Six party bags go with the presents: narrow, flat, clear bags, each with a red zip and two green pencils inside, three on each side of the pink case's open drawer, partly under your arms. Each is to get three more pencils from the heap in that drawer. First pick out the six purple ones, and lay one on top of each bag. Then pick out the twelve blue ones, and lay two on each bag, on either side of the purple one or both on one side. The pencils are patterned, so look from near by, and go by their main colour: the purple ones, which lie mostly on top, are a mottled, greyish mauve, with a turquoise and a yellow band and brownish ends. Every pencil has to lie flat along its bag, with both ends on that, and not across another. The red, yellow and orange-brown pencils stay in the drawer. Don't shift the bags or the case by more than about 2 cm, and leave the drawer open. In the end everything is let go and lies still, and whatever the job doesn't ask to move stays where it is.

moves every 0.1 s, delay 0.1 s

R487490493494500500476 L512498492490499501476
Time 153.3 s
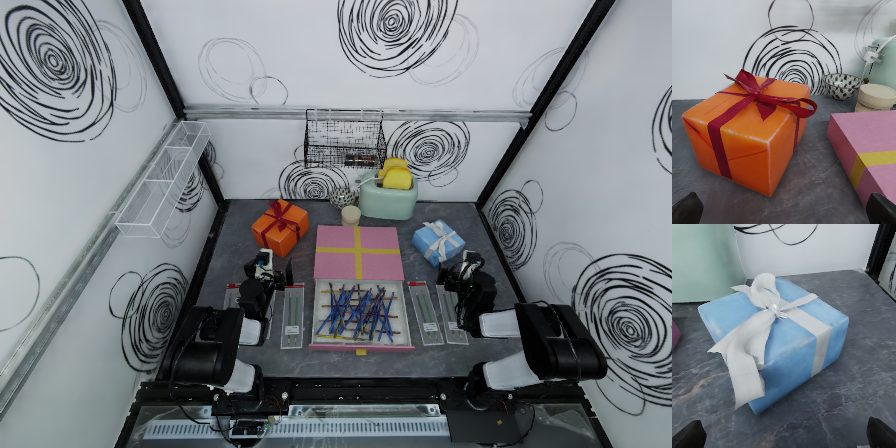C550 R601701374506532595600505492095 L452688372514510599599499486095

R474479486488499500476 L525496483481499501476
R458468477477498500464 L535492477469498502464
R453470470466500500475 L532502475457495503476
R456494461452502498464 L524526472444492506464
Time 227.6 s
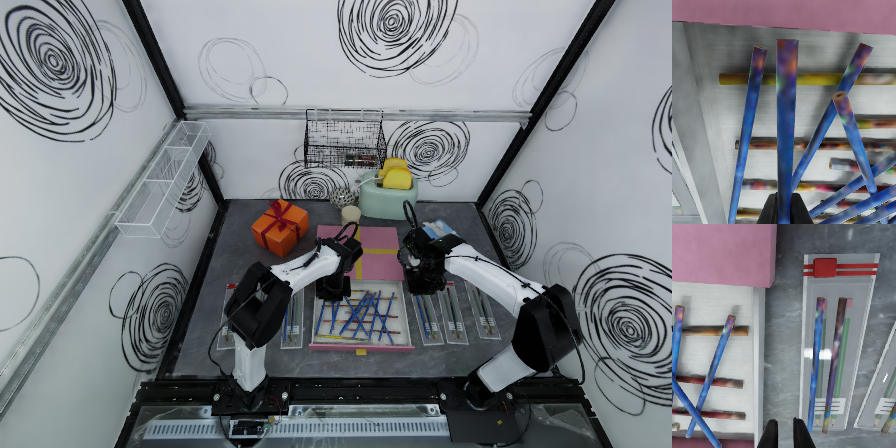C550 R559697345498600504600501505011 L498706343500600494600500502006

R467492492495509497500 L473459503505506502495
R484496493496508497500 L475477502503504503495
R493494496498506499500 L483486501503503502495
R497493498500505500500 L491489501503503501495
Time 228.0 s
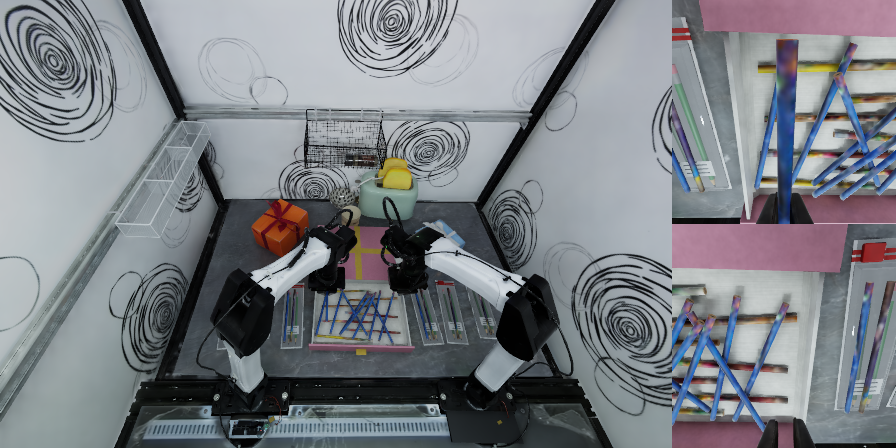C550 R549695343500600500600500500011 L493696344500600497600500500006

R498494498500503500500 L494489501503503500495
R497494499 L494489501503502500495
R497494499 L494489501503502500495
R497495500 L495490501
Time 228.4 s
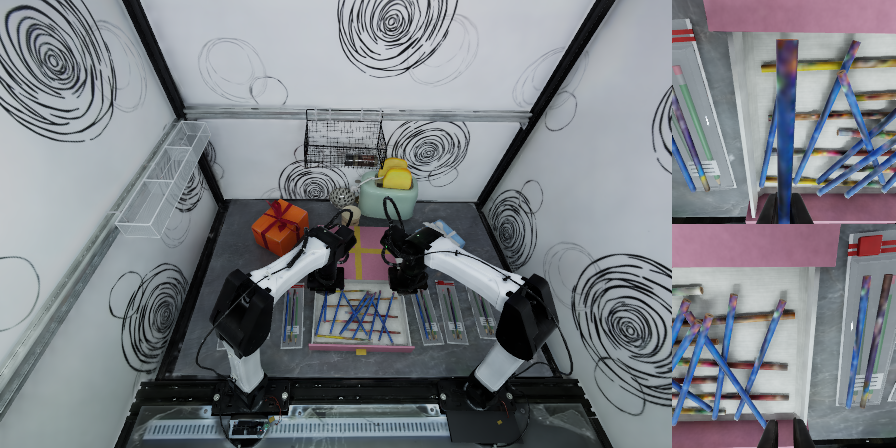C550 R549694342501600499600499497011 L493695344500600498600500498006

R497496500 L496493501
R499498500 L498497501
hold
hold
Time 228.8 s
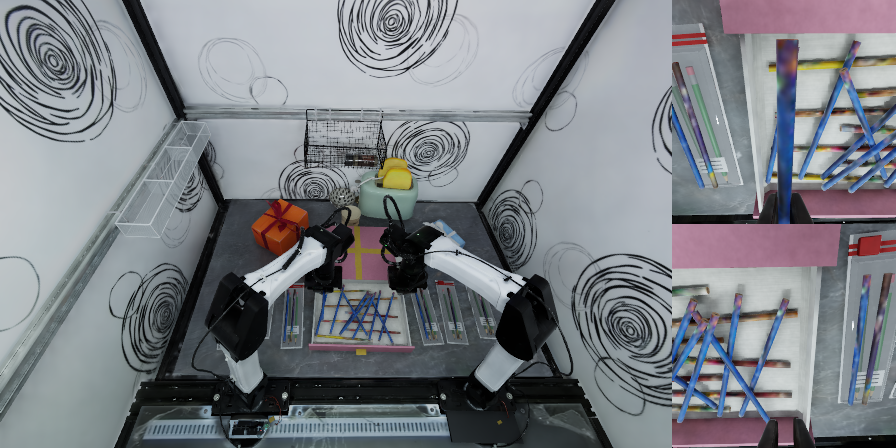C550 R549693342501600500600499497011 L491693344499600499600501497006

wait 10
R486504492501504500509 L486506496500499500495
R472508484501509500509 L472511491
R453516477502521499505 L454525485500497500495
R443525477503533499500 L446535482500496500495
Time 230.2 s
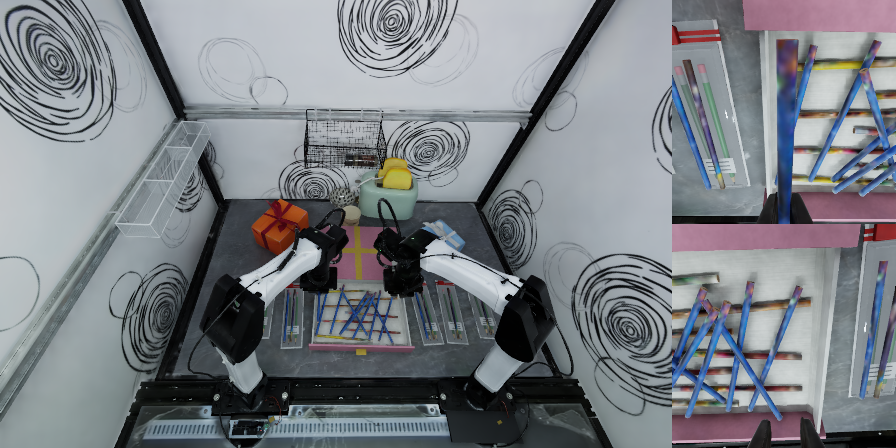C550 R543694338501600499600499494019 L486695342499600499600501499006

R447533483504541499500 L458543487502497499495
R455536491507545499500 L473548494503499498495
R474534501507536500500 L490543502504502498495
R487533506506524501500 L499537506505502498495
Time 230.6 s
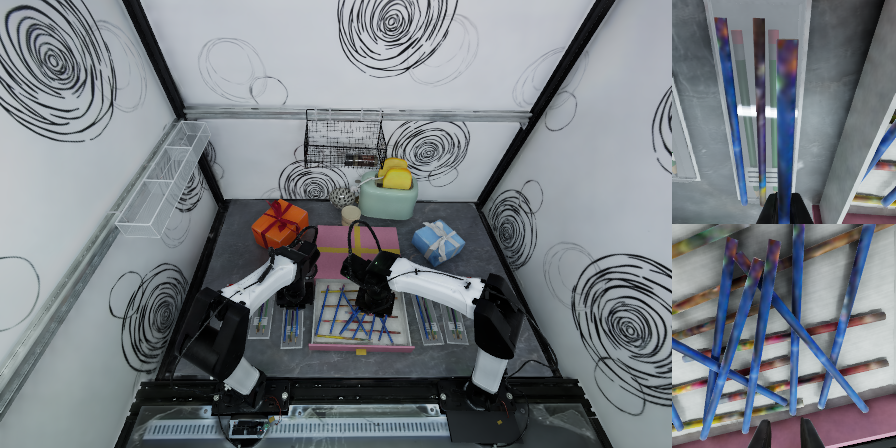C550 R526704330503600499594496465019 L470708336498600496600502505006

R496528509505514501500 L503528509504502498495
R499525508504508499500 L503525506502501499495
R499520509503505499500 L501522502
R500517508503503498500 L500519499
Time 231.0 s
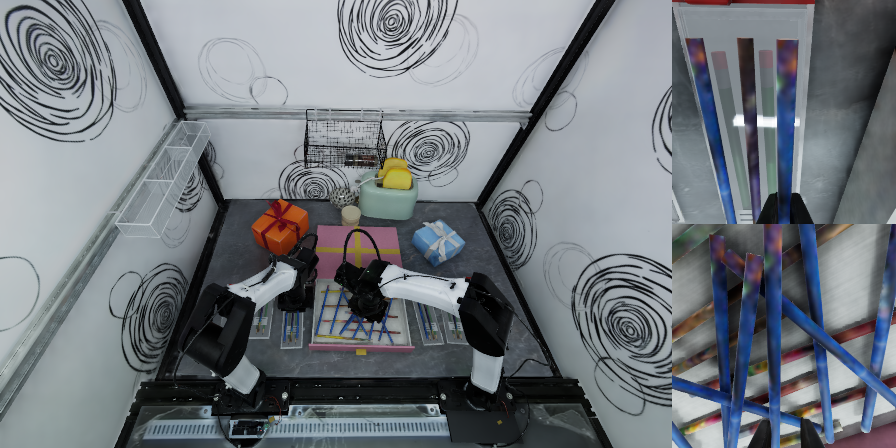C550 R522712331502600502588499452019 L471715338500600500600500504006

R503512506502502498500 L499515497
R505509504502502498500 L499511497
R506507503502502498500 L498510496
R507506502501502497500 L498509495
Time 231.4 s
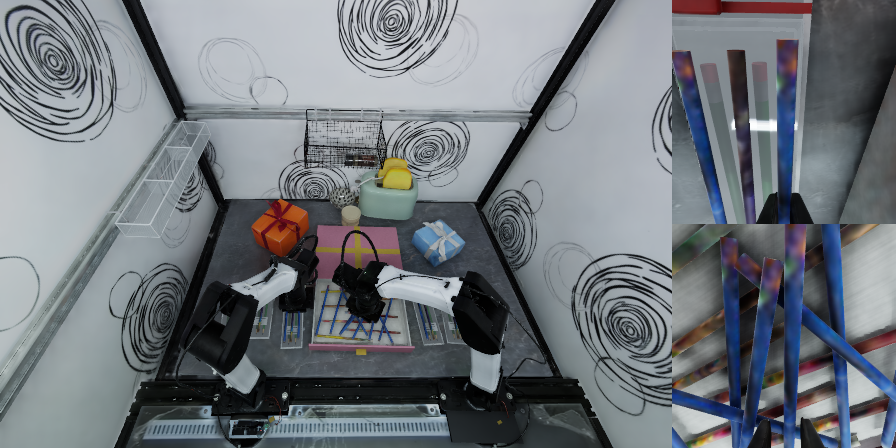C550 R521714332501600503587501451019 L471717339500600501600499504006

R507506502501502497500 L498509494
R508506502501501497500 L498509494
R507505501501501497500 L498508494
R505504501 L499505496
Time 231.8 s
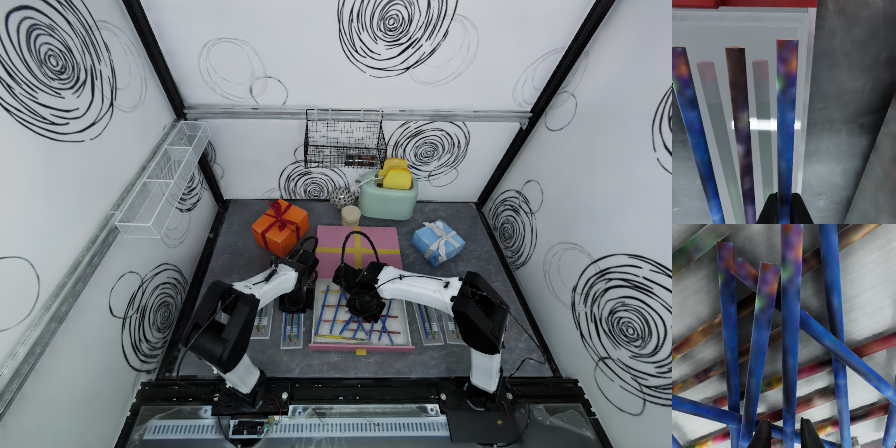C550 R522715332502600503587500451019 L471718338500600500600500504006

R502502501 L500502499
hold
hold
hold
